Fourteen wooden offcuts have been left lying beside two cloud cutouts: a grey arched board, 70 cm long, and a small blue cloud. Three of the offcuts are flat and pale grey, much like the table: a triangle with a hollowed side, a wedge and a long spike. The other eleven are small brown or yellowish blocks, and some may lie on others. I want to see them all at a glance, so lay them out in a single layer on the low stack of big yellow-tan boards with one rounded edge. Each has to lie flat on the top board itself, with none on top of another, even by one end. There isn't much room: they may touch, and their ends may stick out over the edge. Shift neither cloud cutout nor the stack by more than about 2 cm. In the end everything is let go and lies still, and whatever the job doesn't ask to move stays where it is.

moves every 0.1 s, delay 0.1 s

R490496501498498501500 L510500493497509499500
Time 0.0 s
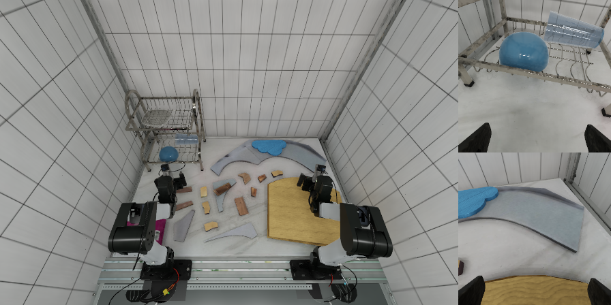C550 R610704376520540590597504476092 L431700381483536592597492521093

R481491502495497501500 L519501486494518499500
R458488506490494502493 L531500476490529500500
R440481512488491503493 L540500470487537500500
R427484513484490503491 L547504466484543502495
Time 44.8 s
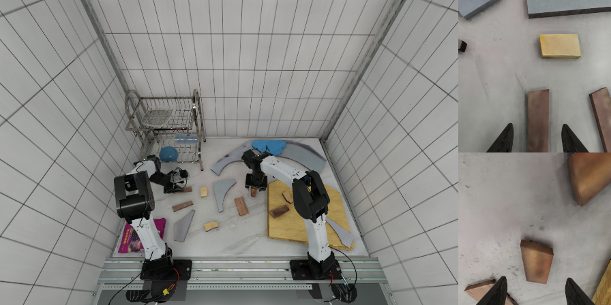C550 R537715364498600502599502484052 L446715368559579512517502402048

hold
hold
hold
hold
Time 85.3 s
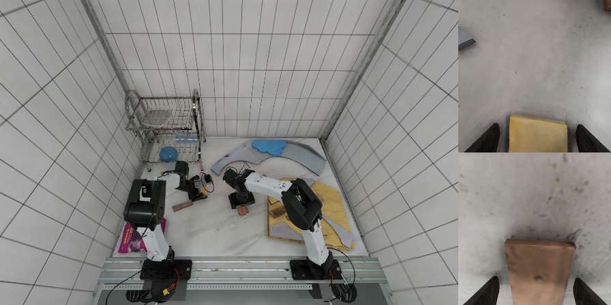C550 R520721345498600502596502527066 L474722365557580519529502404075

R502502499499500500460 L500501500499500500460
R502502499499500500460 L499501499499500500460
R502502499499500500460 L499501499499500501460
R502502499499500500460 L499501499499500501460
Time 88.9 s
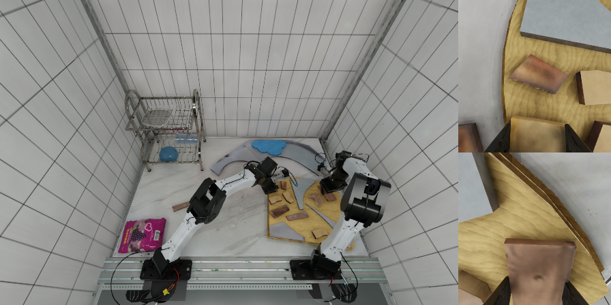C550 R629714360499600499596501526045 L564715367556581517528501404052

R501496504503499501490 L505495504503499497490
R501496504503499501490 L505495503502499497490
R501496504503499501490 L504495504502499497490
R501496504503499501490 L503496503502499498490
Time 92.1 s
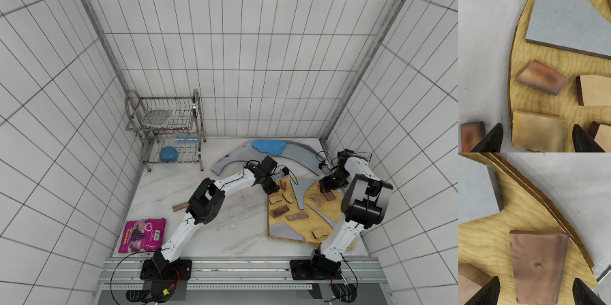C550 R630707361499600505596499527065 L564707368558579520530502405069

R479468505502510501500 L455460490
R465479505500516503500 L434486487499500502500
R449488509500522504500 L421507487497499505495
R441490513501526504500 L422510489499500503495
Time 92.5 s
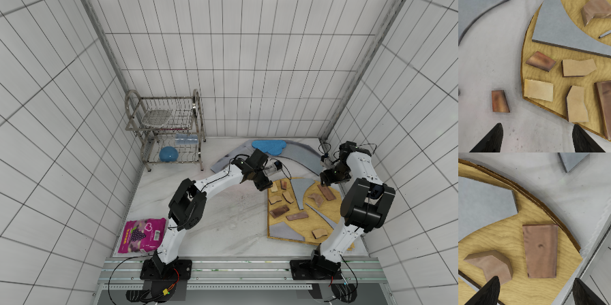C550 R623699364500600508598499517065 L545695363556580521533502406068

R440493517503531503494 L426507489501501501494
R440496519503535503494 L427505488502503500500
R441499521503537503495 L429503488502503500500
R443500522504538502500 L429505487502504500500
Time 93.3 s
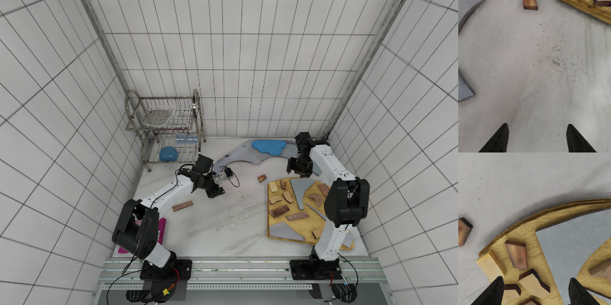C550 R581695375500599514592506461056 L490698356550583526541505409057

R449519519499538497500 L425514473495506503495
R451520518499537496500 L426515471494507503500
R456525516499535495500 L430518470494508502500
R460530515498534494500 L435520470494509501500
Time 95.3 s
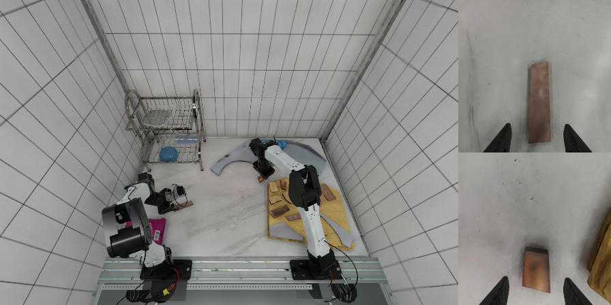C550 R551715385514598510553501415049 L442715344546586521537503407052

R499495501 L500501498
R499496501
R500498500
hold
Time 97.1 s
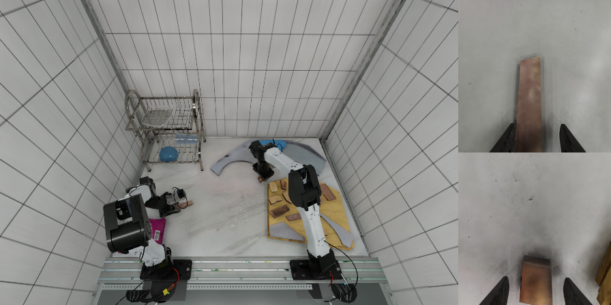C550 R551719385514598511553502415049 L443721342549585518538498407045

R499508498 L497510505502501503500
R499508498 L497510505502501503500
R499507498 L497510505502501504500
R499506498 L497510505502501504500
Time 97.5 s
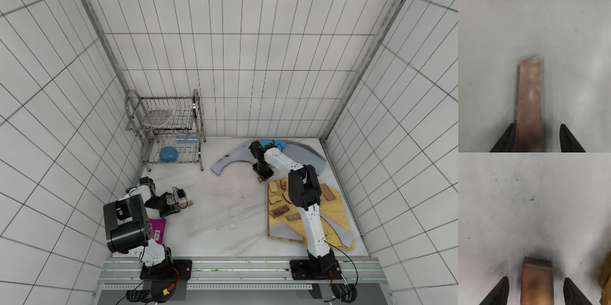C550 R551720385514598510553501415049 L443721342549585518538498408045

R499504500 L497510505502501504500
R499503500 L497510505502501504500
R500502500 L497510505502501504500
R500502499 L497510505502501504500
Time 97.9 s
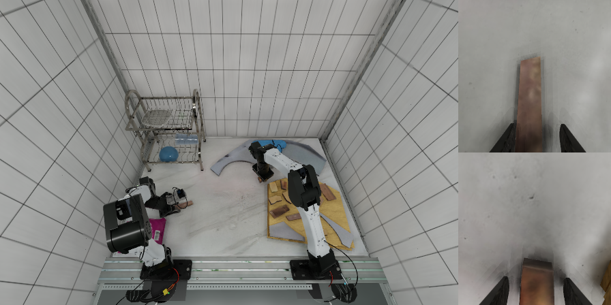C550 R551721385514598511553502415049 L443721342549585518538498408045

R500502499 L497510505502501504500
L497510505502501504500
L497510505502501504500
L497510505502501504500
L497510505502501504500
L497502505502501504500
L497495505502501504500
L497487505502501504500
L496481506502501504500
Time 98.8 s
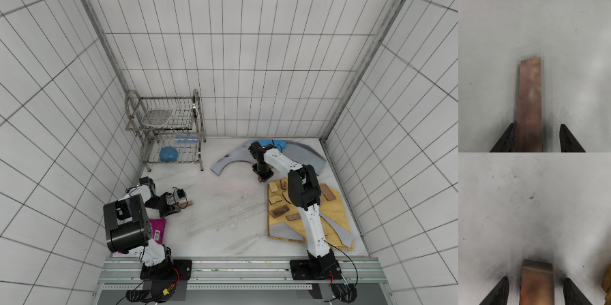C550 R551721385514598511553502415049 L443720342549585518538498408045

L496481507502501504500
L497485507503501504500
L498490504502501503500
L498493504502501503500
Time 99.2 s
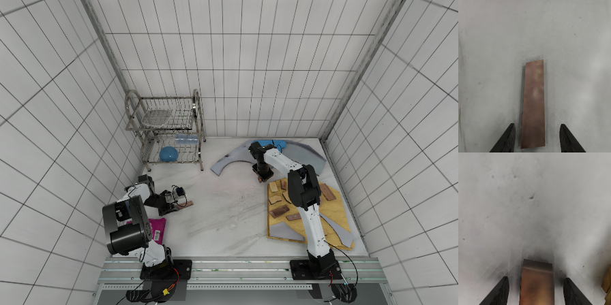C550 R551721385514598511553502415049 L442718343549585518538498408045

L498493505503501504500
L497493506503501504500
L497493506503501503500
L497495505
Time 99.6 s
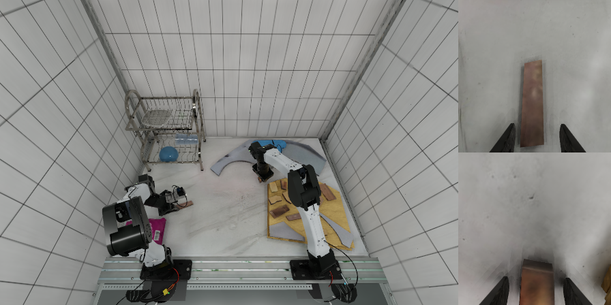C550 R551721385514598511553502415049 L442716343547586519537500407045

L499498502
hold
hold
hold
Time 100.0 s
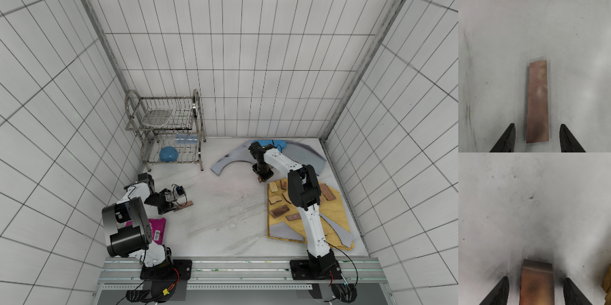C550 R551721385514598511553502415049 L442716344546586520537501407045

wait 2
L501506500
L502512500
L501517500
L501521499
L500521499
L500520499
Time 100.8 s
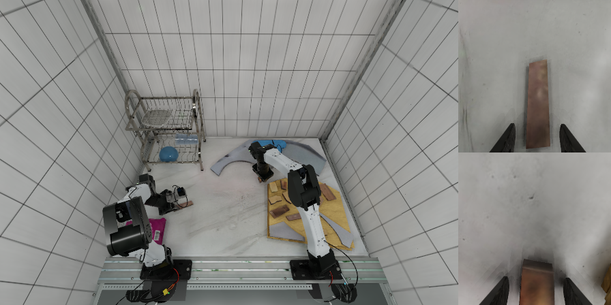C550 R551721385514598511553502415049 L442718344546586520536502407045

L500516499
L501514499
L501512498
L501511498
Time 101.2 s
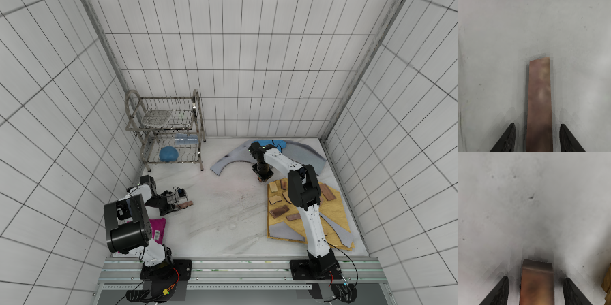C550 R551721385514598511553502415049 L442721344546586521536503407045

L501510497
L501509497
L501509496
L501509496
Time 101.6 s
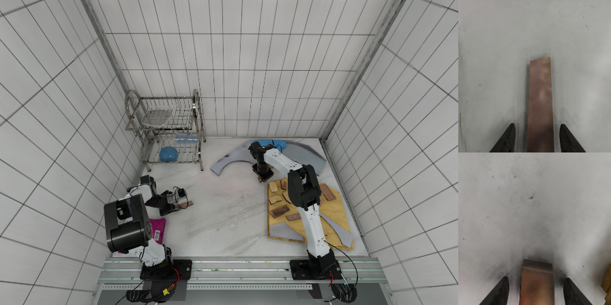C550 R551721385514598511553502415049 L442721344546586521536503407045

L501508496
L500504498
L500502499
L500502499
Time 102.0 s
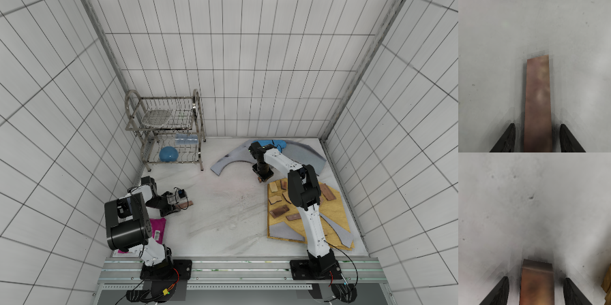C550 R551721385514598511553502415049 L442723344546586520536502407045

L501502498
L501502498
L501502498
R500500500500500500460 L500502498499500500460
R500500500500500500460 L500502498499500500460
R501500500500500500472 L499502498499500501476
R501500500500500500473 L499502498499500501476
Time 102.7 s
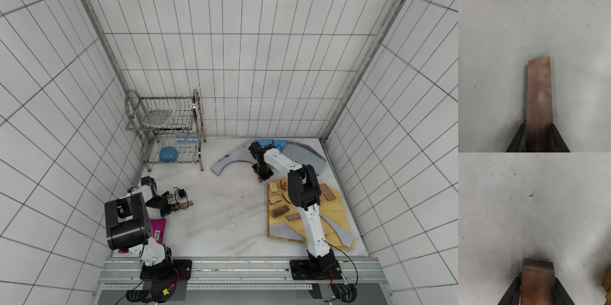C550 R550721385513599510553502415028 L442723344547586521537502407025

R501500500500500500473 L499502498499500501476
R501500500500500500473 L499502498
R500485502502500500490 L499485500501500501490
R500469503504500501490 L499468501504500501490
R501457502504500501490 L507449499504500501490
R501445505506500502490 L515432501505501501490
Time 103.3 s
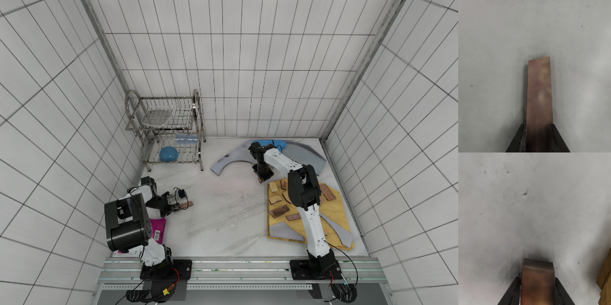C550 R551721383514599508553499415028 L443720343547586520537501407025

R506437503507500502490 L535434498504501500490
R513433498507500502490 L552445490
R524435490507499501490 L567465482497499497490
R533437487508499501490 L571477483497497497490
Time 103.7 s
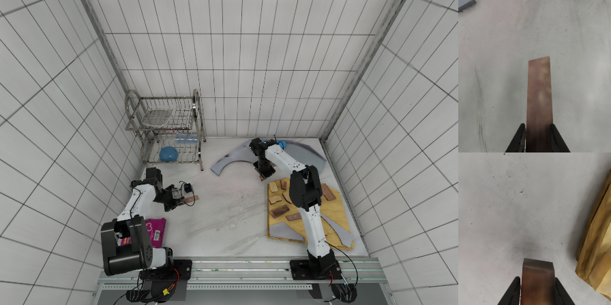C550 R551712382514599507553498415028 L455703342547585522531507405025

R543449482508499501490 L573487485497494497490
R549462478507499500490 L573490491500492498490
R549474478507498500490 L573488498502491498490
R547480483508498501490 L574486503504490497490
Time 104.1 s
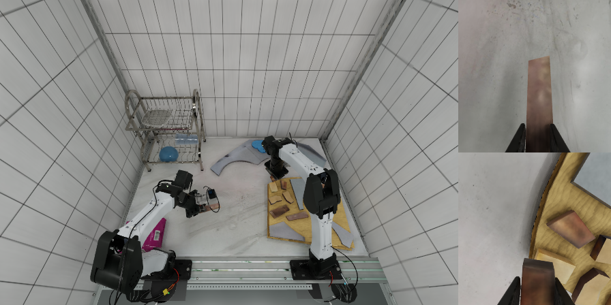C550 R567702371515599504551496414028 L484702331548587511525499403025

R545482486510497501490 L575486506505489497490
R545483488511497501490 L579484509505489496490
R545483488511496501490 L583480512507490495490
R545483488511496500490 L586477513508490493490
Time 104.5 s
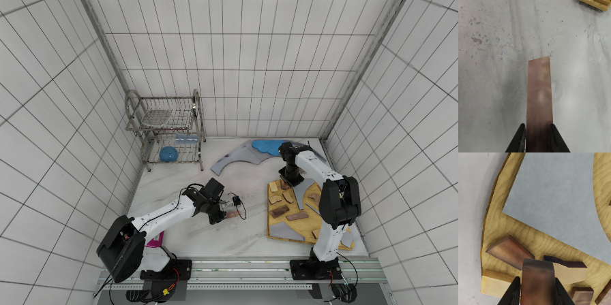C550 R582703361514599503551495414028 L507705326544589509525497403025

R546484488511496500490 L587477510508491493490
R546484487510496500490 L587478508507492492490
R547485486510495499490 L588478506506493492490
R547485486509495499490 L588479504506494492490
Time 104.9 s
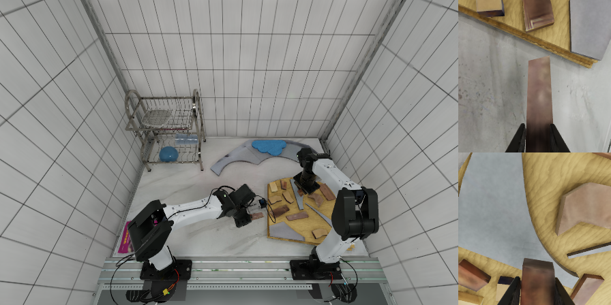C550 R597703352513599503550496413028 L533706323543590511527499404025

R546487485509494498490 L589479502505495493490
R546488485509494498490 L588480499505496494490
R545490485509494498490 L584482497504496495490
R544490487509494497490 L580484495503496496490
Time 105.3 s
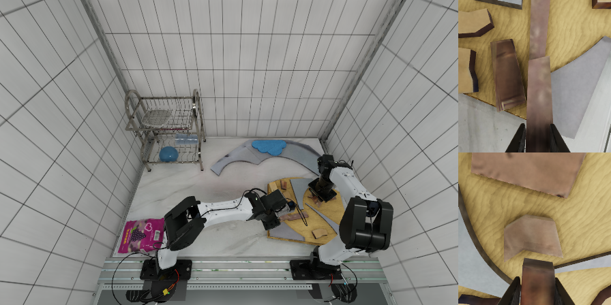C550 R611704343511599502549496413028 L562705321546588513527500404025

R540494489509494497490 L573489495503497496490
R538498492509493496490 L568493495502497497490
R529503497509494496490 L550503496502497498490
R522505503510494495490 L536510498502497499490
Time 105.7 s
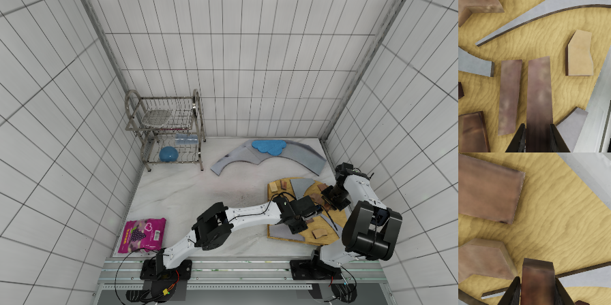C550 R622708335509600501550496413029 L586707318549586513527500404025

R514505510510494495490 L516512500502497500490
R511505513510496494490 L509508504502498498490
R511502515510497494490 L507500506503498496490
R511502514509498495490 L508497506503498495490
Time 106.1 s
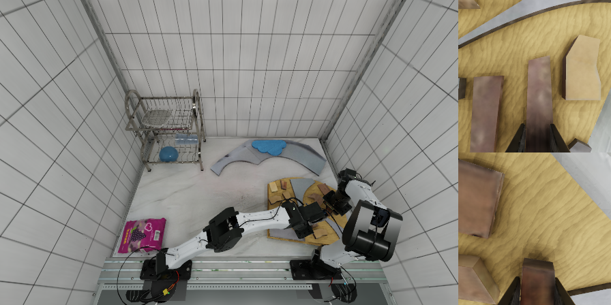C550 R623713334509600503553498415029 L589715316545588513528500404025

R510499513509498495490 L507497506503498495490
R510497512508499495490 L506498506503498496490
R510497512508499495490 L505497505503499497490
R510497512507499496490 L505497505503499497490
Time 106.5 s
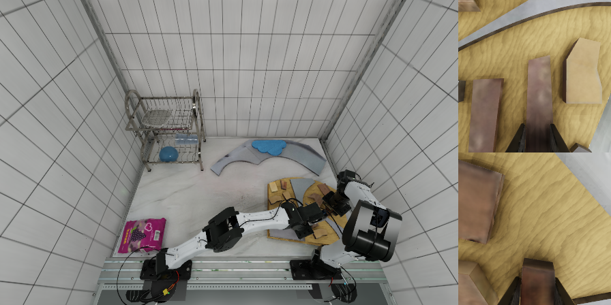C550 R623714334510599504553498415029 L589715317547587513528500404025

R510497512507499496490 L505497505503499497490
R510497512507499496490 L505497505503499498490
R510497512507499496490 L504497505502499498490
R509497512507499496490 L504496505502499498490
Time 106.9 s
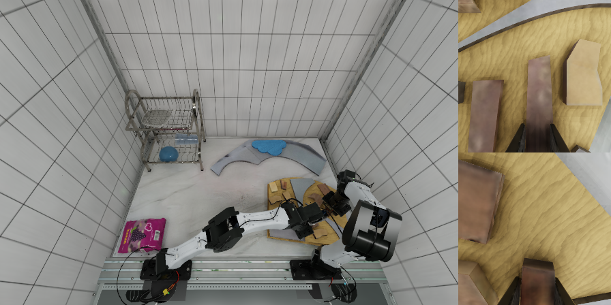C550 R623714334510599504553498415029 L589715317547587514528500404025

R510497512507499496490 L504496505502499498490
R510497512507499496490 L504496505502499498490
R510497512507499496490 L504497504
R510497512507499496490 L504496502
R510497512507499496490 L503496501
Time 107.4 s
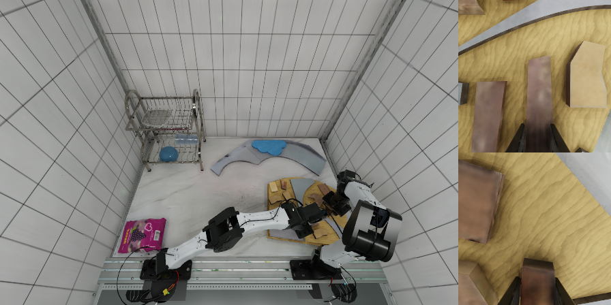C550 R623714334510599504553498415029 L590715318547587516529501404025

R510497512507499496490 L502496500
R510497512507499496490 L502496500
R510497512507499496490 L502497500
R510497512507499495490 L501497500
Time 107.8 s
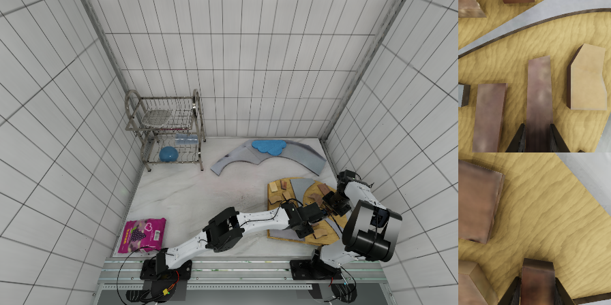C550 R623714334510599504553498415029 L590715318548586516529501404025

R510497512507499495490 L501497499
R510497512507499496490 L501497499
R510497512507499496490 L501497499
R510497512507499495490 L501497500
R510497512507499495490 L501497500
R510497512507499496490 L501497500
R510497512507499496490 L501497500
R509497512507499496490 L501497500
R510497512507499495490 L501497500
R510497512507499495490 L501498500
R509497512507499496490
R510497512507499496490
R510497512507499496490
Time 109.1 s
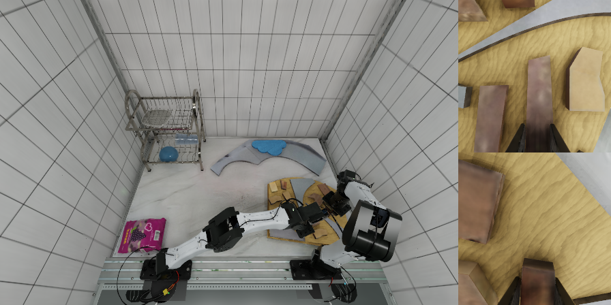C550 R623714334510599504553498415029 L591714318548586516529501404025

R510497512507499495490
R509494512507499496490
R510492512507499496490
R510492512507499496523 L499500500500500500521
R509492512507499496523 L499500500500500500521
R510492512507500495520 L499501499500500500519
R509492511507500496500
R509492510507500496500
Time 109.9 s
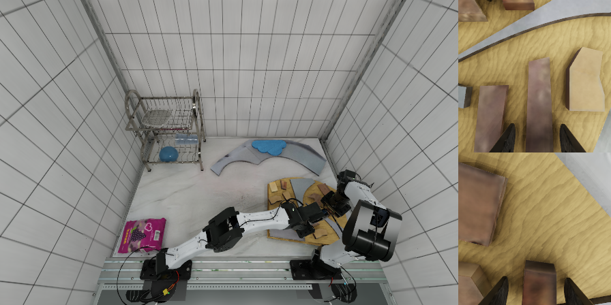C550 R623714335510599505554499416050 L591714318548586516529501404045

R509492510506500496500
R508476509508500495500 L499477500501500498500
R506460508508499495500 L500452500501500496500
R496452506508494495500 L487442501501497497500
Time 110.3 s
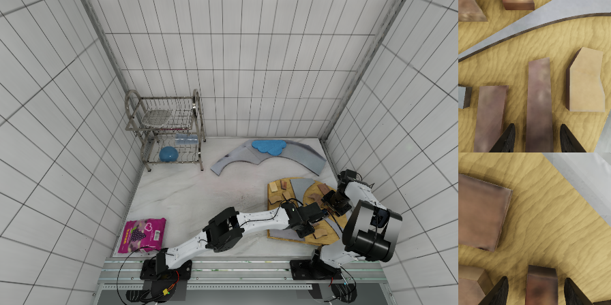C550 R624712336512599509553501415050 L590714318548586516529501404045

R486452504506489496500 L475435502501495497500
R463464497502478498500 L449447501500490500500
R444475494499469499500 L430463501499486503500
R434482493499463499500 L418480504498483505500
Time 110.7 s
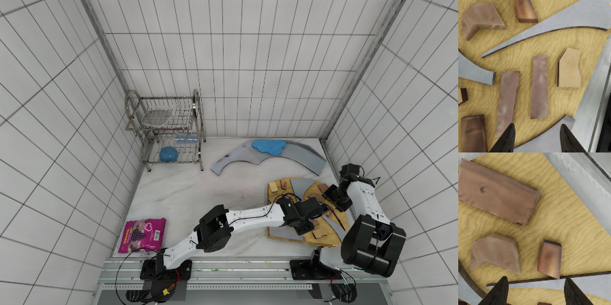C550 R617700338513598518568504426050 L578699316547587517534501406045

R432488491499461499500 L419487509498480503500
R433495488497461499505 L419490512499479502500
R434498489497461499500 L420490511499479501500
R435498490497461499500 L421489510499479501505
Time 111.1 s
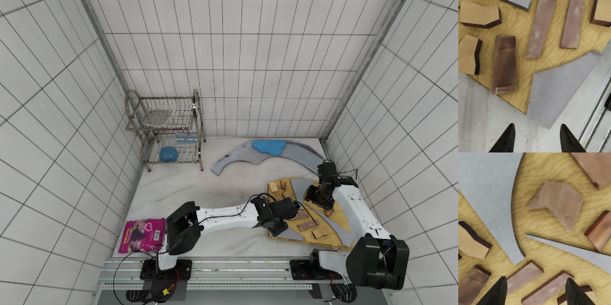C550 R594697337506598521592503462055 L549699316536591522550501413045

R435497491498461499500 L421489509499479501505
R436496491499462499500 L419493509498479503500
R436495494500462500500 L415497507497479505500
R435494497500462500500 L411501505496480507500
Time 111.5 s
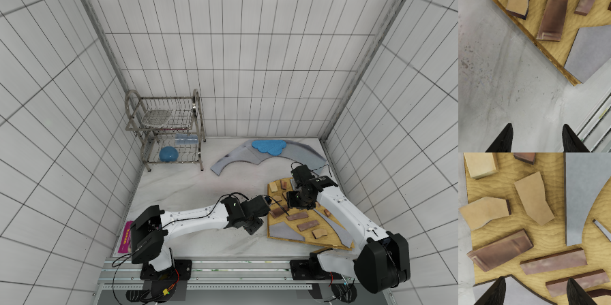C550 R576697334499598519600501499055 L527696318532591526564499423050

R433492500500462500500 L408503503495480508500
R433491500501462501505 L407503501495481508500
R434490500502462501505 L407503499494481508500
R445491500502468502500 L407504496492482509505
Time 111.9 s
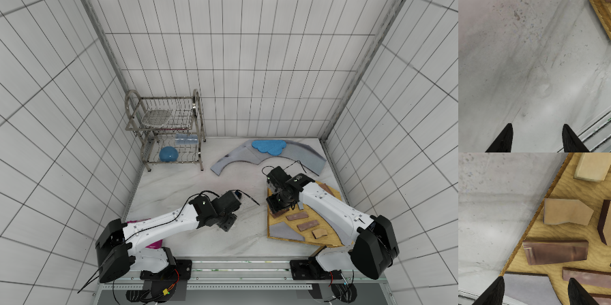C550 R553697334492599515590500544059 L496696322522593529581499441050

R454491501503473502500 L408506493491484509505
R473492502502483502500 L409507490490486509500
R484493502502490502500 L410507487489488509500
R491494502502495502500 L412506485488490508500
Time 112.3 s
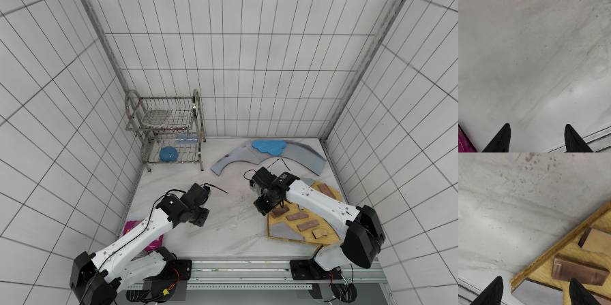C550 R544696334489598514579500561059 L470696324513595530592500461054

R493494501501497502500 L414506484487492506500
R493494502501498502500 L418506482486494504500
R493494502501498503500 L423505482486496502500
R494495501 L428502486487498500505
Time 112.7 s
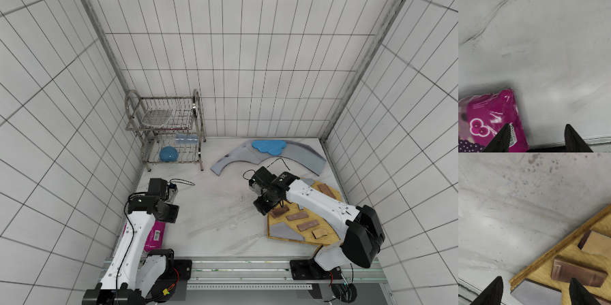C550 R543695334488598514578500563059 L434697323499598521599504488054

R495497500 L430497492490499499505
R497498500 L432495497493499499500
R498499500 L434494498494498499500
L447493500497499499500
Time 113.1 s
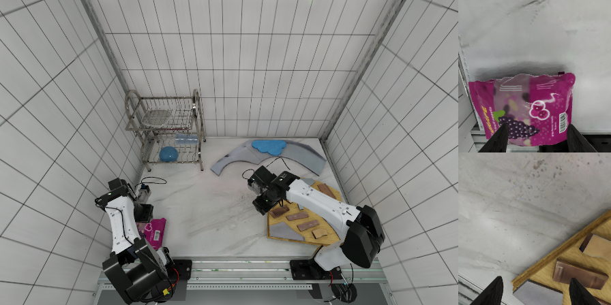C550 R542695334486598514577501564059 L409698321498600509600502500058

L458494501497499499500
L480496499
L494496498
L502496497
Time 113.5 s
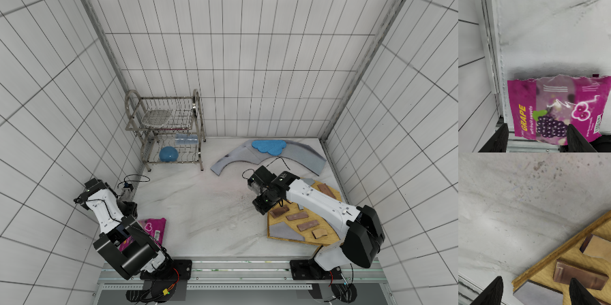C550 R542695334486598514577502564059 L398697322498600508600502502058

L502496496
L502496496
L502496496
L503497496
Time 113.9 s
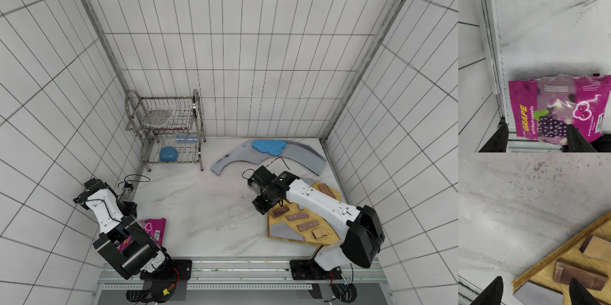C550 R542695334486598514577502564059 L398697322498600508600502501058

L503499496
L503500497
L501500498
hold
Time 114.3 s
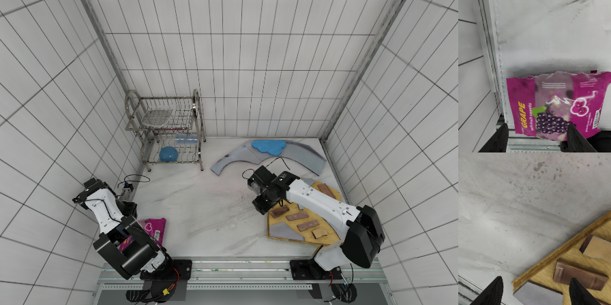C550 R542695334486598514577502564059 L399696321499600507600501501058

hold
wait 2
R490500494
R479500487
R458500477
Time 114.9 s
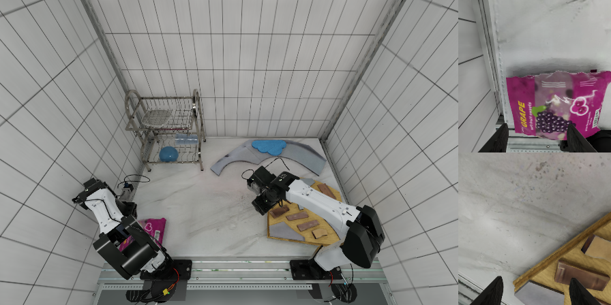C550 R539695332485598514576502565059 L399696321499600507600501501058

R444500473
R434499470501504499500
R432498469502507499500
R435497471502508499500
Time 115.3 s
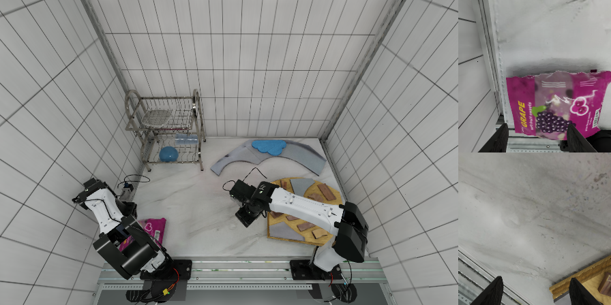C550 R517696319484598512572503570059 L399696321499600507600501501058

R439498472502509499500
R454499480502509498500
R466500486502509497500
R486500496502508496500
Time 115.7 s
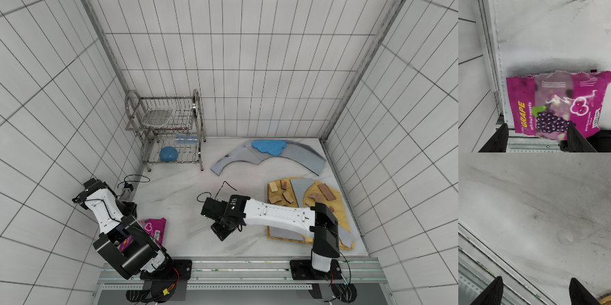C550 R497695309483598512573504568059 L399696321499600507600501501058

R498500503502506496500
R505500506502505496500
R505500507502504497500
R503500507502503498500
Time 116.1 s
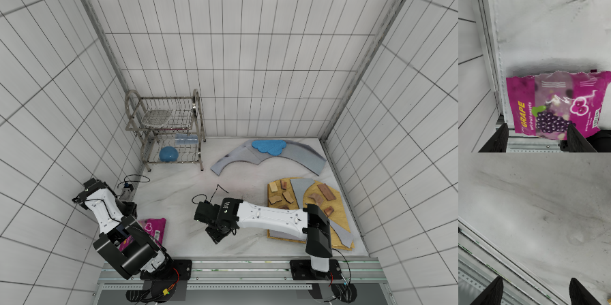C550 R496695308485598513576503565059 L399696321499600507600501501058

R502500507503502498500
R501500507502502498500
R501500505
R501501503
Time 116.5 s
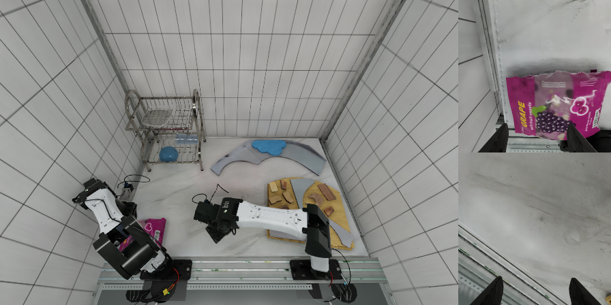C550 R496695309486598515577501564059 L399696321499600507600501501058

R502501501
hold
hold
hold
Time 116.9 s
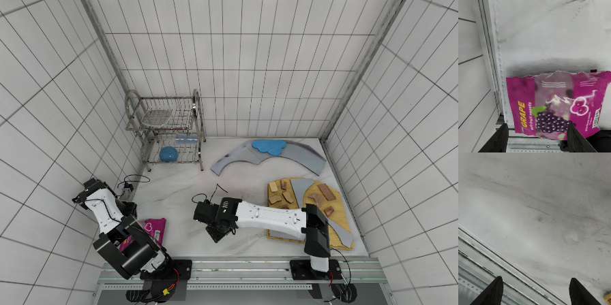C550 R497695309487598515577500564059 L399696321499600507600501501058

hold
hold
hold
hold
